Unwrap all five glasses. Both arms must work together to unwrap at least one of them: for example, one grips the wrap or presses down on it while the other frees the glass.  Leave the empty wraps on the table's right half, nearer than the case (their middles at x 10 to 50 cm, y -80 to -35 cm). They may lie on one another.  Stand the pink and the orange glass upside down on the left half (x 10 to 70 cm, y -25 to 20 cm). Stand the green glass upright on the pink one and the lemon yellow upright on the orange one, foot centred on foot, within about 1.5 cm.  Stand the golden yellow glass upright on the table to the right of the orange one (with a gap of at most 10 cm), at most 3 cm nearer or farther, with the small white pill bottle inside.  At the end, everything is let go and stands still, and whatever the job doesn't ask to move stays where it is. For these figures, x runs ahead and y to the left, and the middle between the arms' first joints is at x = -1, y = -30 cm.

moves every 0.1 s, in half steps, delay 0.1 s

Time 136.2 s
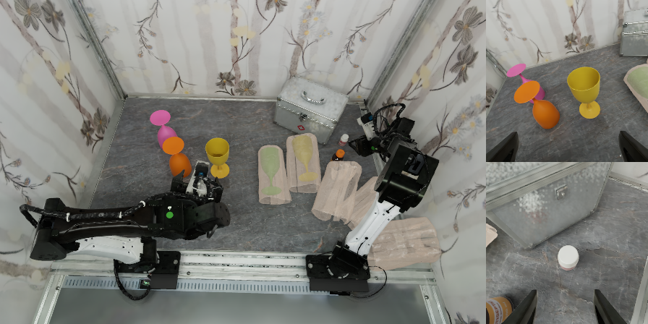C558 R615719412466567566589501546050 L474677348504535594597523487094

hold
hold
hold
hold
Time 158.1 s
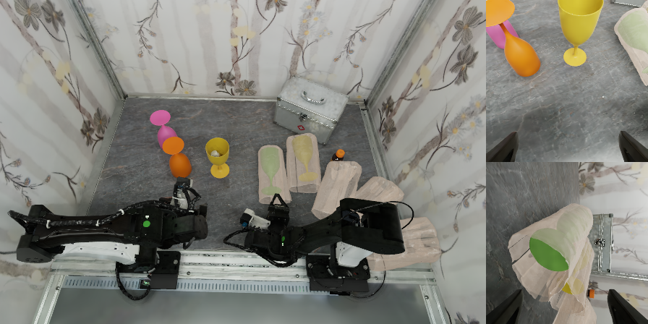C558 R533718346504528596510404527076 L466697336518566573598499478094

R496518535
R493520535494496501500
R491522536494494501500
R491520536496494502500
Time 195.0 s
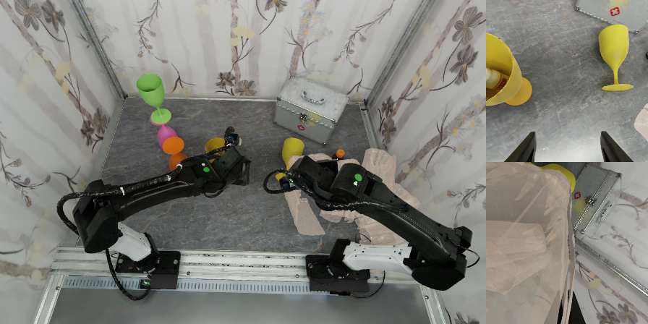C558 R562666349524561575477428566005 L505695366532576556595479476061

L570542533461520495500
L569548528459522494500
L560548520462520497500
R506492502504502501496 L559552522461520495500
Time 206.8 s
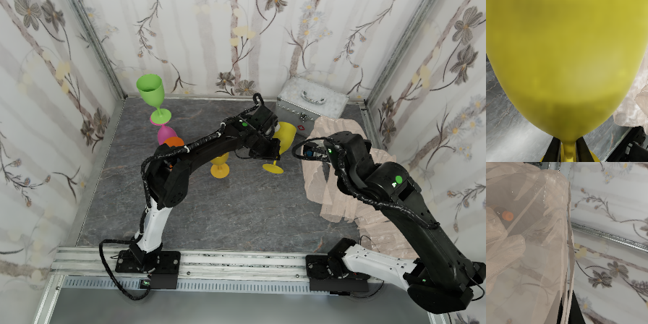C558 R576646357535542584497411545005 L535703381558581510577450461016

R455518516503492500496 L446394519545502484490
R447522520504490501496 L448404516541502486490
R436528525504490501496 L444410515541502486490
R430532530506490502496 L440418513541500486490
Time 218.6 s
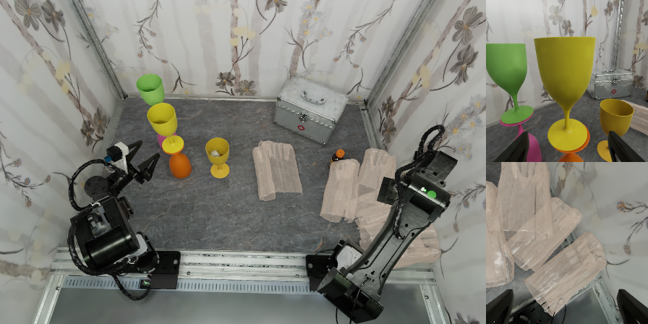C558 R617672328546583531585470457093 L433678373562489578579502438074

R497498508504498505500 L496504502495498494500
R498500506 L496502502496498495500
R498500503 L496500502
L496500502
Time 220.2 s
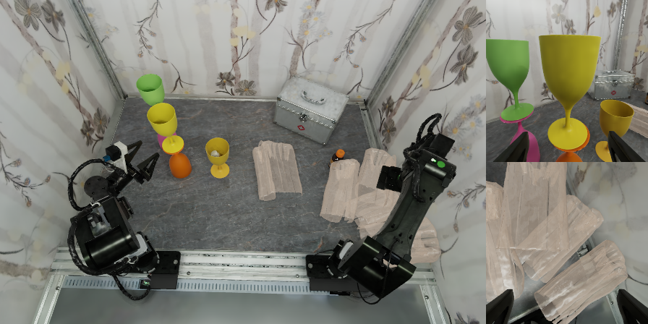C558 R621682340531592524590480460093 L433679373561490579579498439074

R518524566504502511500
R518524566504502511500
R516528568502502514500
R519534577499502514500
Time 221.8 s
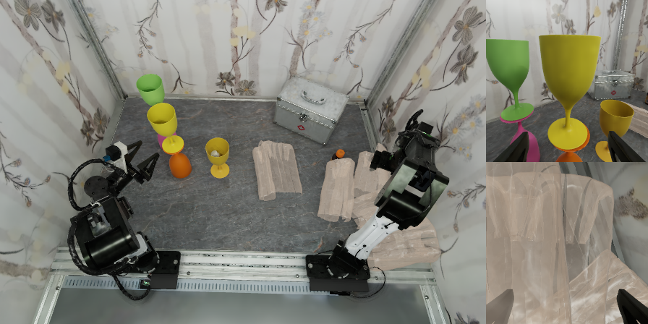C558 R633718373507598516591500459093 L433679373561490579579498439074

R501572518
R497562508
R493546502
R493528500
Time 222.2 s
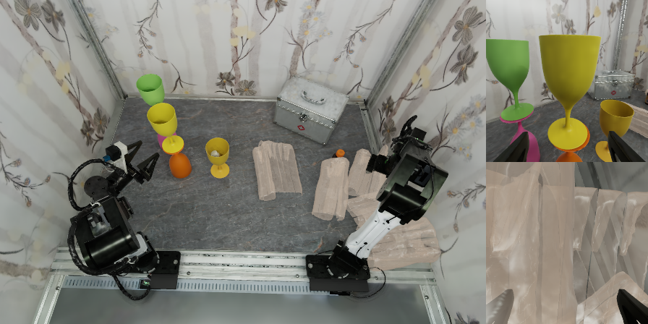C558 R634726376507598518591501459094 L433679373561490579579498439074

R489524494
R488524493494500501470
R487524490493500502470
R486524489493500502484
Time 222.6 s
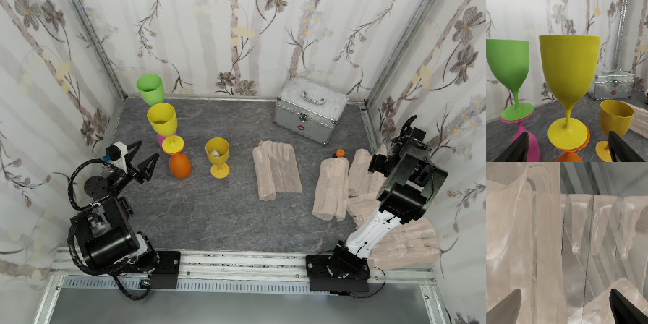C558 R635726377508598520591500459072 L433679373561490579579498439074

R487522490493500502500
R487520490493500502500
R492514491
R495508494497502500462
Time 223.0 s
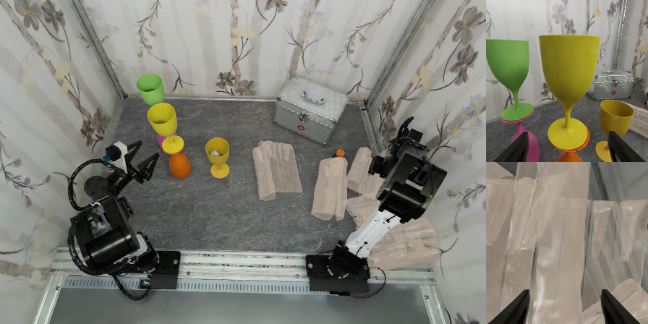C558 R633729376508598518591500459064 L433679373561490579579498439074

R499504494497502500462
R500500497499500502481
hold
R502496501
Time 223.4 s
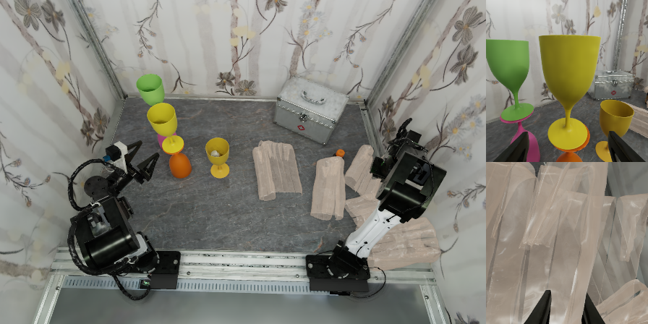C558 R633730375507598517591500458027 L433678373561489579579498439074

R502496501
R502496501500500500474
R502496501500500500474
R501496498500498500490
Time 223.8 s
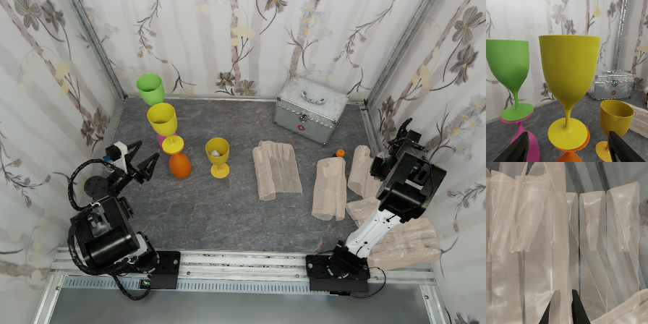C558 R633730376507598517591501458011 L433678373561489579579498439074

R503498500500498500495
R502498501500498500495
R500498500501498498495
R500492500
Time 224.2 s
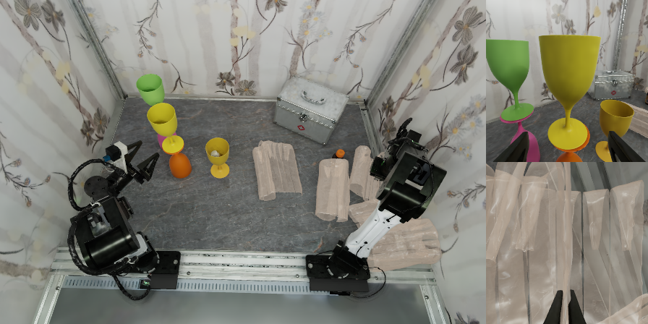C558 R633730376507598517591501458006 L433678373561489579579498439075

R501486498
R497462490
R495438486
R493404480
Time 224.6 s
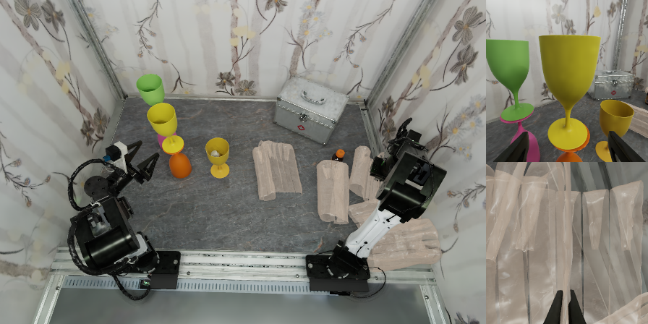C558 R632729375506599515591501459006 L433678373561489579579498439075

R494378478505500496495
R495370474505502496495
R491376466
R489406464
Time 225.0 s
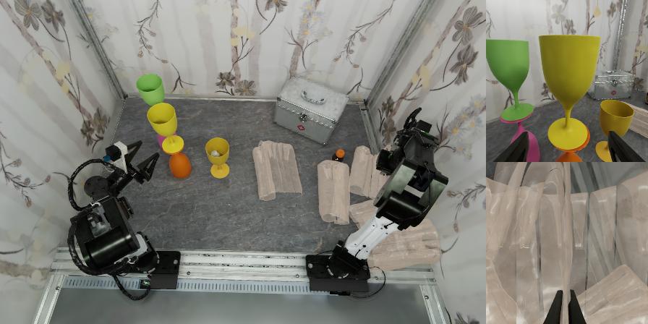C558 R631713373507598517592500460006 L433678373561489579579498439075

R488430466
R492458474
R496472482
R500478490
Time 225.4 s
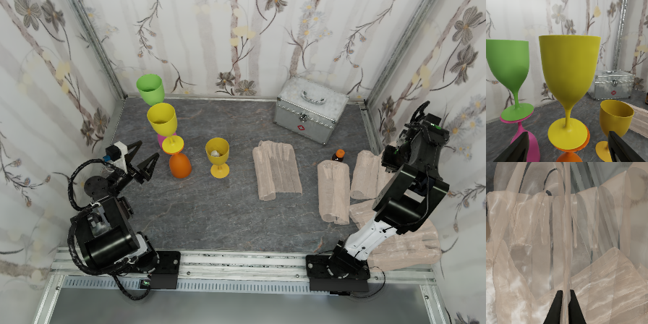C558 R630705370505599515591501459006 L433678373561489579579498439075

R504478495506502495495
R506476499508502493495
R506476499508502493495
R506480499506502495495
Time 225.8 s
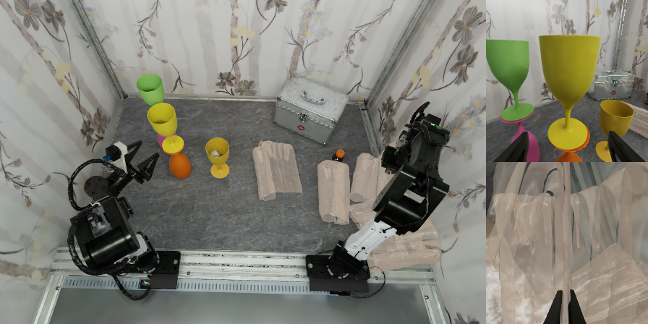C558 R629704369505599514591501459006 L433678373561489579579498439075

R504488501
R503498502
hold
hold
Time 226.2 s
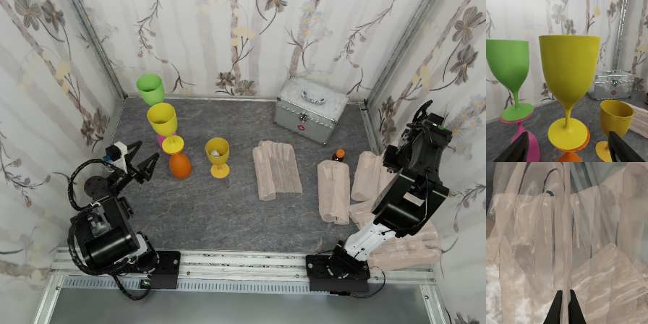C558 R630702368507598516591500459006 L433678373561489579579498439075

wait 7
R491488496503496500495
R483476490504494498495
R460446477510488497495
R439420461514484495495
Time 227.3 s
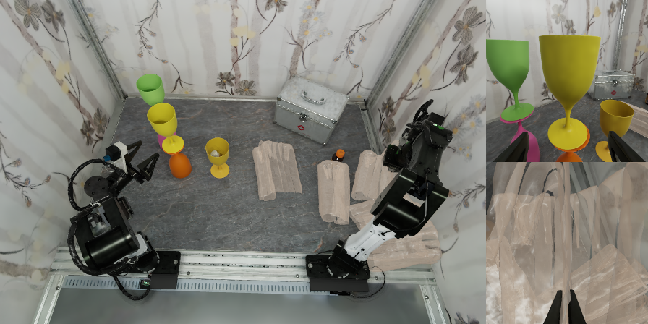C558 R630700368509598518591500459006 L433678373561489579579498439075

R417408450515478496495
R403412446513474500495
R395446456505474504495
R394474468500476507495
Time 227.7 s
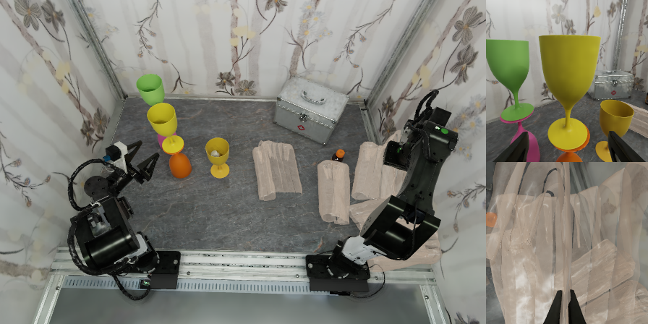C558 R621683363514594531594497466006 L433678373561489579579498439075

R406492479497480508495
R407504480494484508495
R406508482494488508495
R408510483494488505495
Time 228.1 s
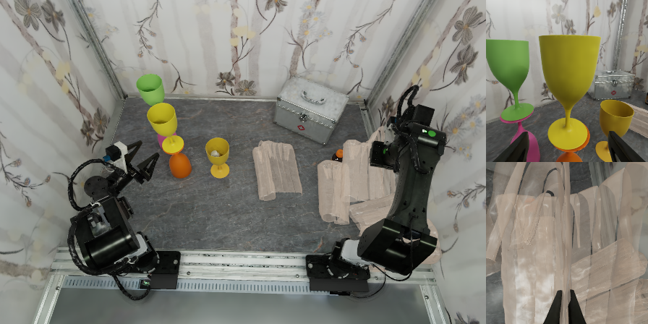C558 R608678361510593535597498478006 L433678373561489579579498439075

R410510482495490504495
R413510482495492504495
R415510483496494502495
R416514484494496501495
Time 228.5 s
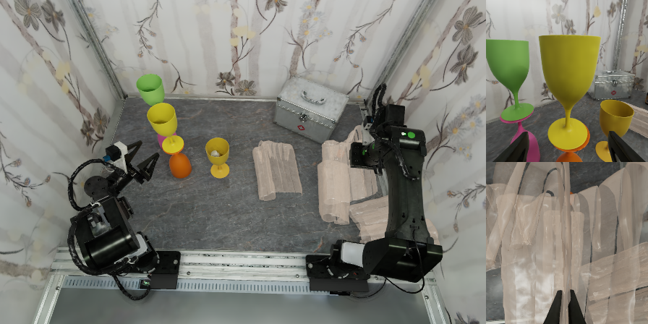C558 R592677361504593536599500489006 L433678373561489579579498439075

R418518488494496501495
R426520489493498500495
R428530496491498498495
R430540502488498499495
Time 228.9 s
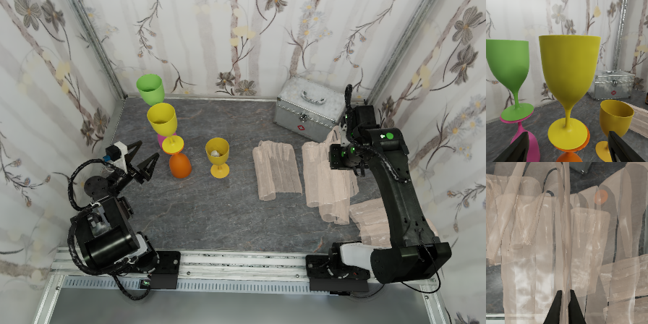C558 R577677360501593537600500497006 L433678373561489579579498439075

R433550509487500498495
R434556515488500499495
R431554518491498498495
R430552520491498498495
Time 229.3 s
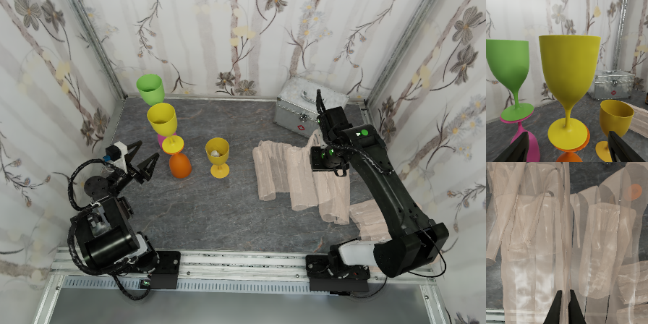C558 R563683361499595532600500503006 L433678373561489579579498439075

R433560522492498497495
R436568522492498497495
R455556516494500498495
R473568512494500498495
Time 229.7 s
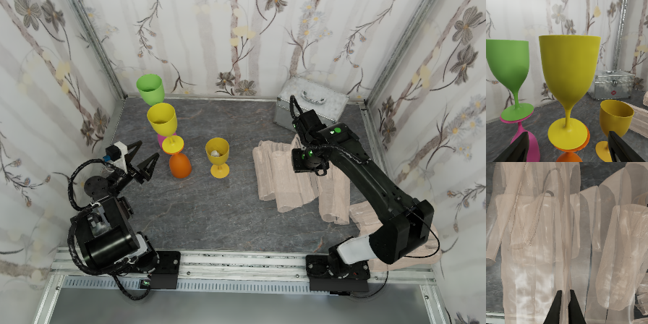C558 R553689363498596528600500507006 L433678373561489579579498439075

R488580509494502498495
R494596505492502497495
R492600507492500497495
R493592510
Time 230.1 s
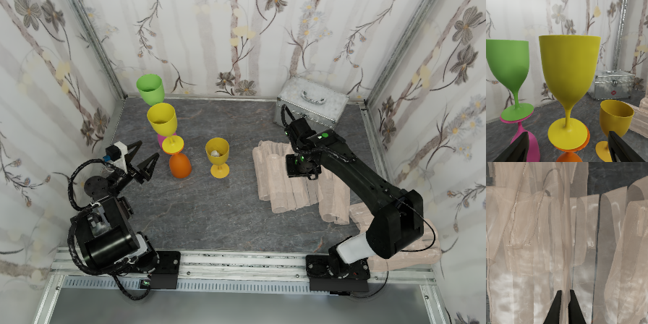C558 R550701364499597524600499506006 L433678373561489579579498439075

R494582508496500502495
R494560508
R494542505
R494528501497498500540
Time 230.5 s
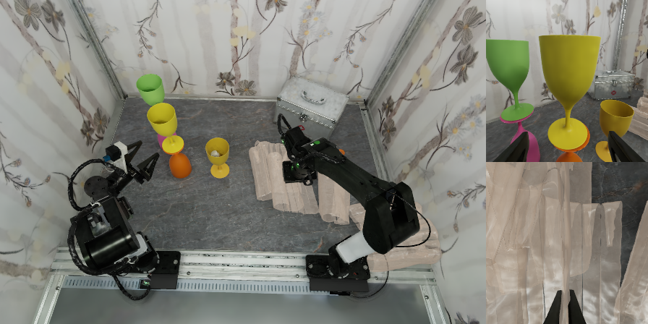C558 R550711365500597523600499506006 L433678373561489579579498439075

R498522496496498499540
R500522493494498498540
R503522490492498497540
R503522490492498497540
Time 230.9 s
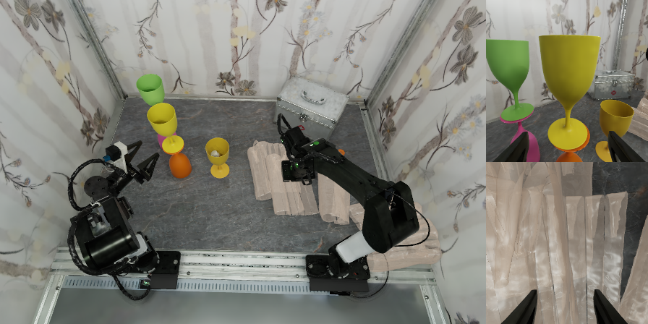C558 R549712366498597525600500506060 L433678373561489579579498439075

R503520490492498497524
R500512493496500499507
R501504496
hold
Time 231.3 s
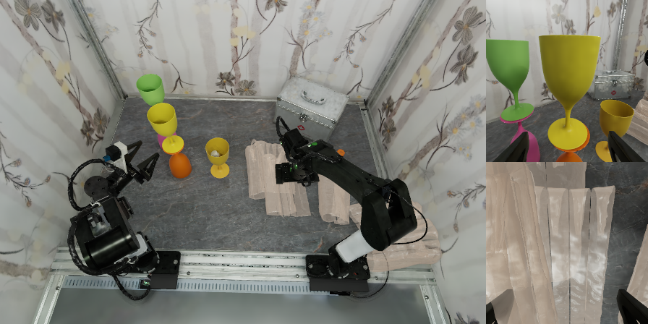C558 R549714365500598522600499506093 L433678373561489579579498439075

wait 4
R500486497
R501474496
R501444488504502501500
R501414486507502500500
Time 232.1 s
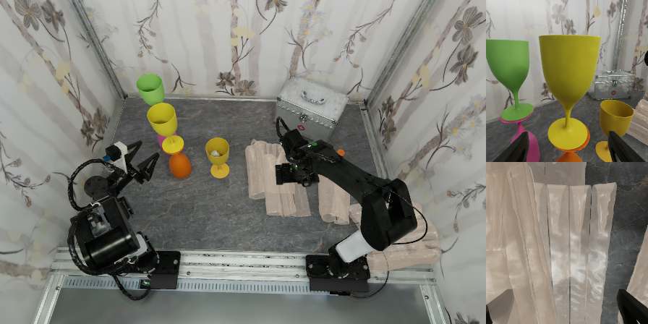C558 R549714364500598521600499506093 L433678373561489579579498439075

R500388483512504501500
R503380477510506500500
R510388470507506498500
R515398466504508495500
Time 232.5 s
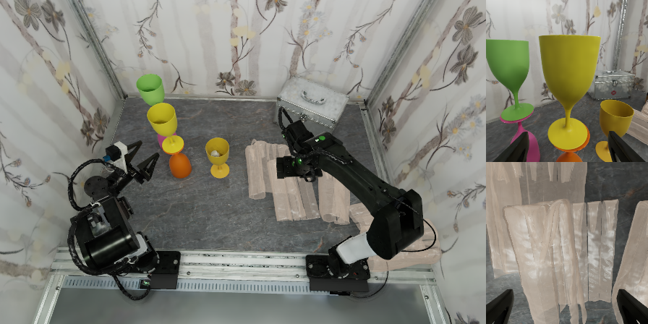C558 R548699364497596527600502506093 L433678373561489579579498439075

R517420468502508494500
R516436472502506494500
R517462478500506493500
R516474485501504496500
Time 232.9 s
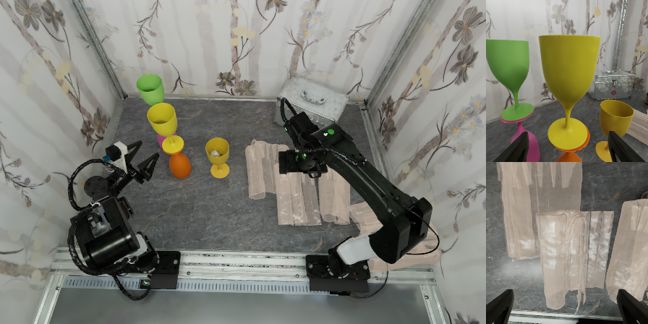C558 R548688361497596528600501505093 L433678373561489579579498439075

R512482491502504497500
R509480494504504498500
R508480499506504499500
R508480499506504499500
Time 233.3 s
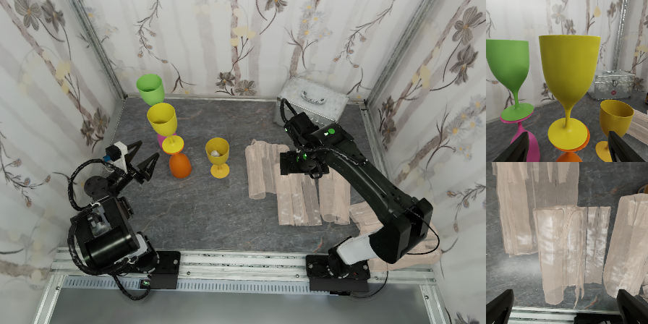C558 R549688359499597526600500504093 L433678373561489579579498439075

R506482499506502499500
R504488501
R502496501
hold
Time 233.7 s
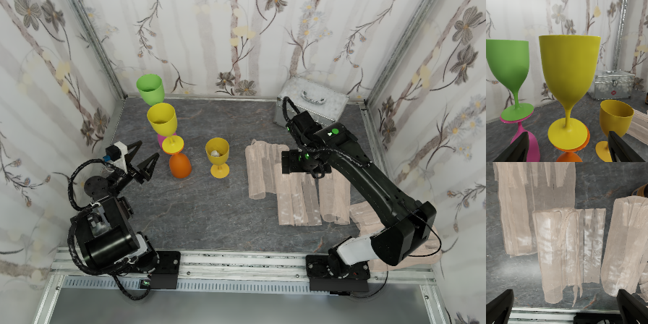C558 R550685359500596529600500503093 L433678373561489579579498439075

hold
hold
R507504498500506500500
R519504494500512500500
R545508487499526502500
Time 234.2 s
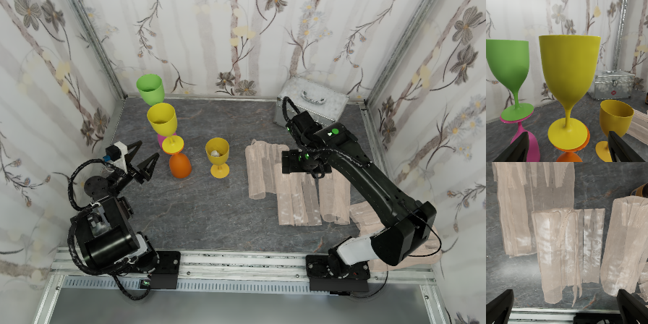C558 R550685359500596529600499502093 L433678373561489579579498439075

R568514479497538500500
R588522474496550499500
R592524472494554498500
R593526470493554500500
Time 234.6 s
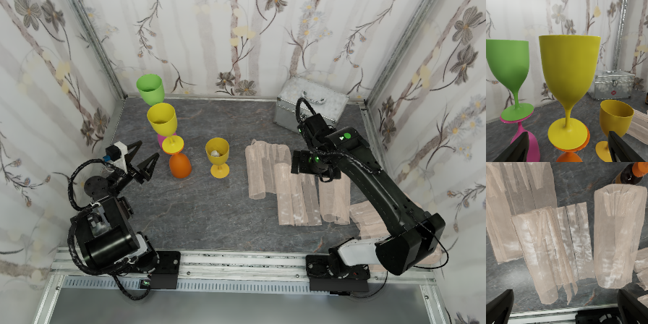C558 R559685357504595529599501484093 L433678373561489579579498439075

R593526470494554501500
R591526469494554501500
R589526469494554501500
R586526470493552500500
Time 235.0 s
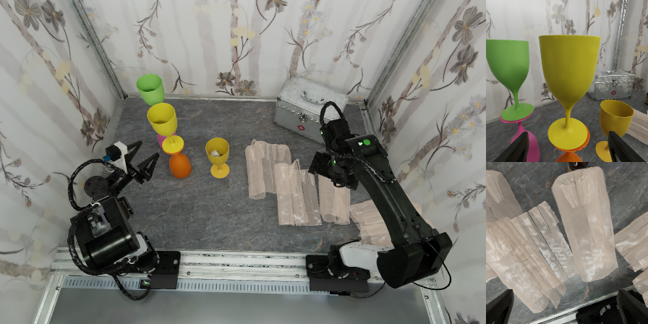C558 R574687353511596526590501456093 L433678373561489579579498439075

R583526470493550500500
R583526470493550500500
R584526468494550501500
R585526467493550502500
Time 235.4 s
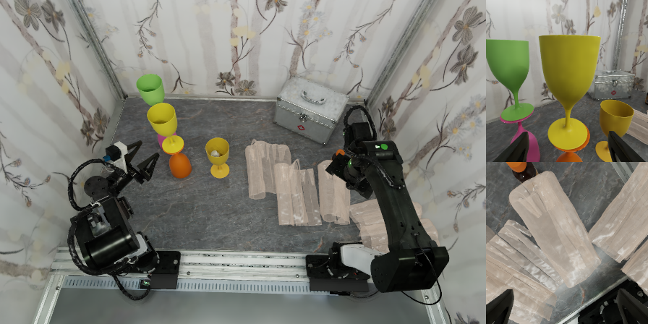C558 R587689349518596521574501432093 L433678373561489579579498439075

R585526467493550502500
R580526470495548504500
R569526475495542504500
R552524484496532502500
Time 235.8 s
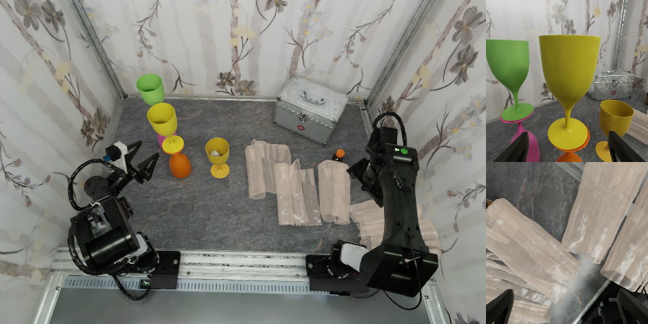C558 R600691344522596514554500416093 L433678373561489579579498439075

R543524490498526503500
R537524491496522505500
R536524492496522505500
R529522495496518505500
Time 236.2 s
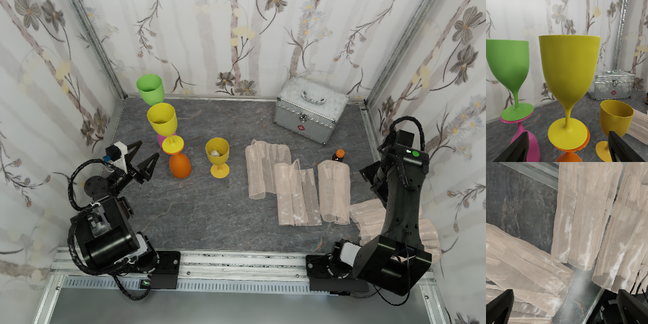C558 R609692341524596510537500407093 L433678373561489579579498439075

R522520497498514503500
R518518496498512503500
R518518496498512503500
R518518496498512503500
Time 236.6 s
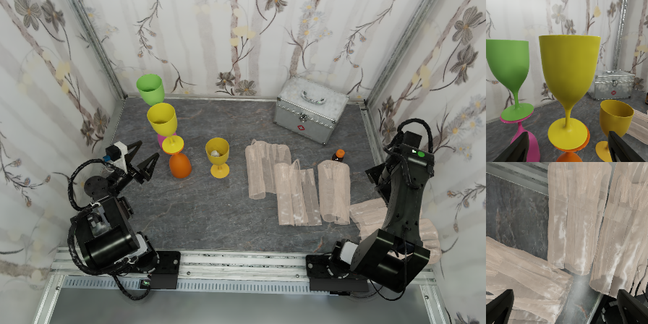C558 R613693340525597508531500405093 L433678373561489579579498439075

R521520496498512503500
R518518496498510503500
R514518498498508503500
R507516500496504505500
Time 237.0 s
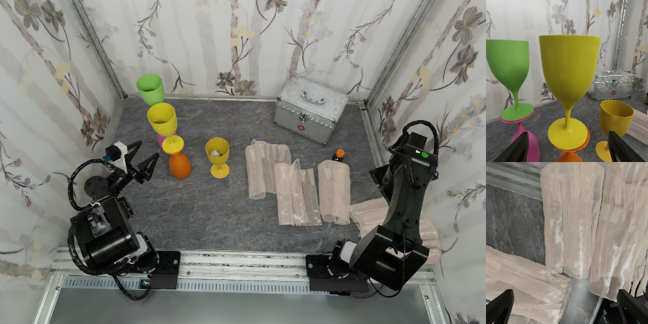C558 R615694340525597506526500403093 L433678373561489579579498439075

R504516501
R503514500
R503512500
R503512500
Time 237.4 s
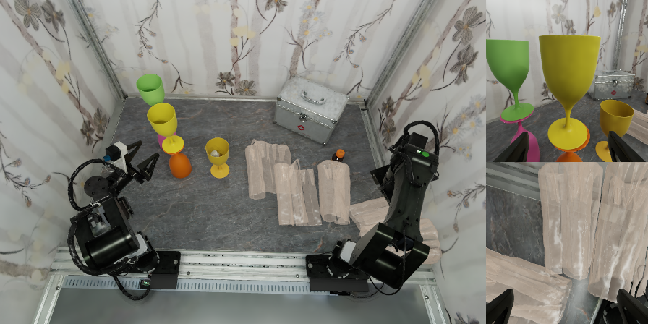C558 R616694340525597505525499403093 L433678373561489579579498439075

R500510500
R497508500
R497504500
hold
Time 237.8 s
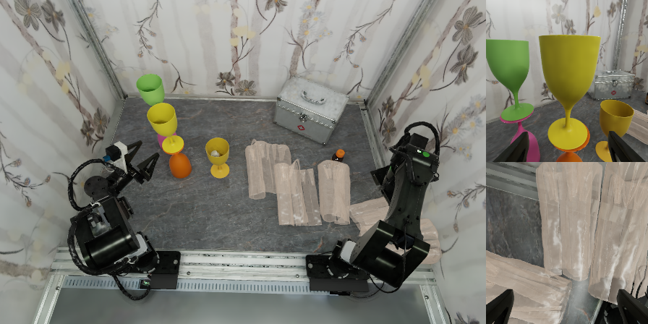C558 R616695340524597504524499403093 L433678373561489579579498439075

hold
hold
R501510498
R506518499
R511540498
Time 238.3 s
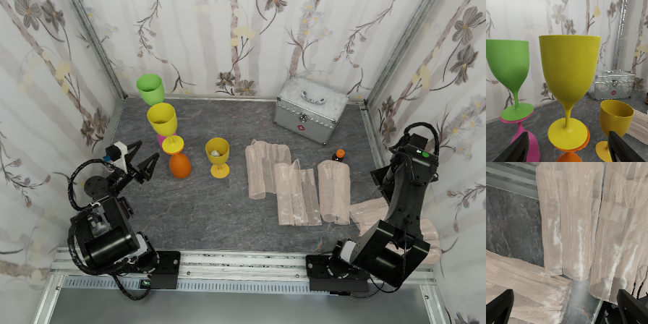C558 R616697340523597504524499403093 L433678373561489579579498439075

R517552500
R522564504502500497500
R526564509505500496500
R528564513506498495500
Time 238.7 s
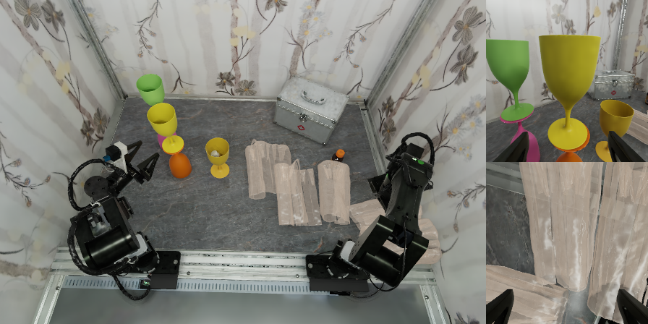C558 R617705338522598501523496403093 L433678373561489579579498439075

R529562515506498495500
R530562517508498493500
R532562517508498493500
R531566516506498495500
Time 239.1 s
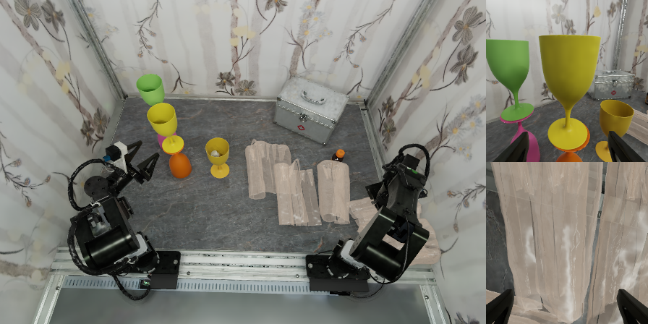C558 R620718337521598501522496402093 L433678373561489579579498439075

R532566514506498495500
R530560517508498493500
R500500500500500500500
R500500500500500500500
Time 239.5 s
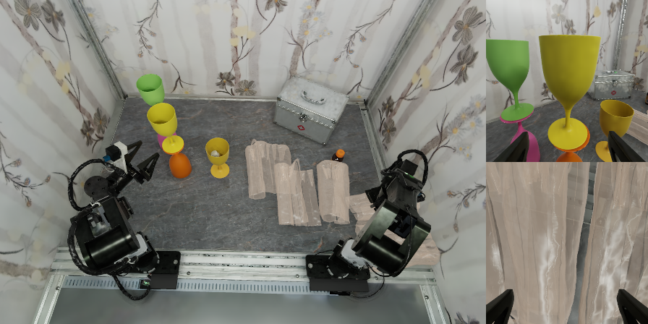C558 R623723337524597500521495402093 L433678373561489579579498439075

R487488500
R488490499
R488490499
R489484504
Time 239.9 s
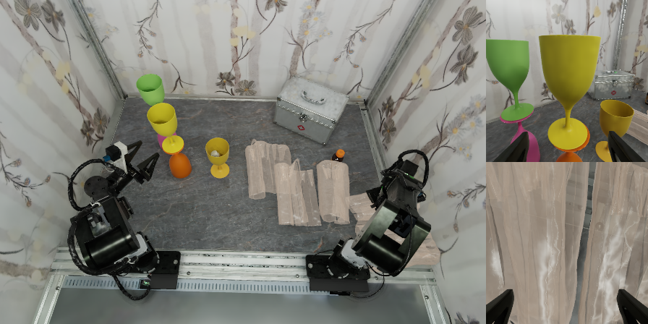C558 R623723337525597500521494402093 L433679373561489579579498439075

R490478507504500505500
R490466517508498503500
R491456528509498502500
R492462537508498499500
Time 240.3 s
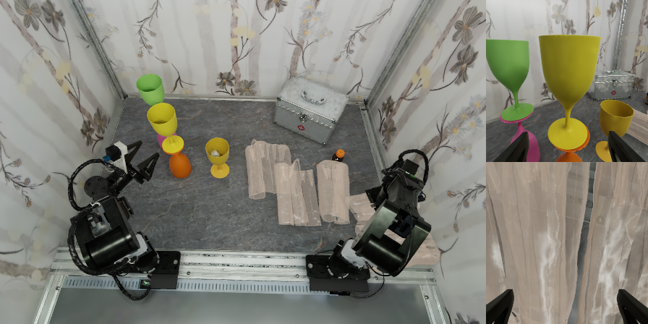C558 R622722337522598500521495402093 L433679373561489579579498439075

R490474540508498499500
R489492532
R489500524
R498502519
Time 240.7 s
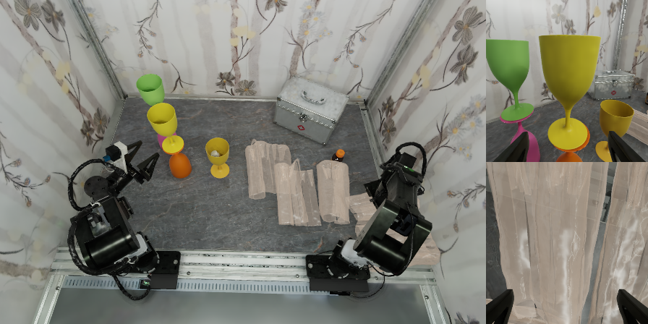C558 R620720341522598503523498403093 L433679373561489579579498439075

R504502518
R509510514
R509520512
R508530509
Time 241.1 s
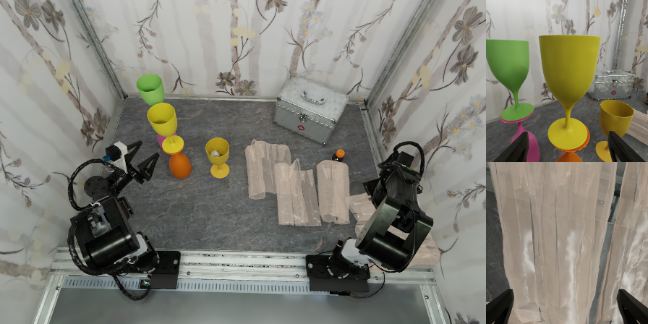C558 R620721343522598503523498403093 L433679373561489579579498439075

R508534509
R511532508
R514528511
R510528500
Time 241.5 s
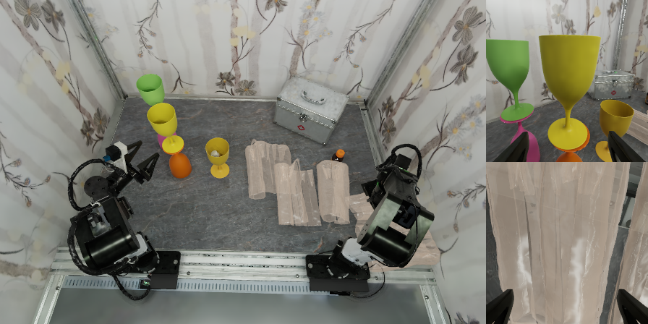C558 R621726345522597506523501403093 L433679373561489579579498439075

R508530493
R503528482490500500500
R499526474484502501500
R500524467483502500472
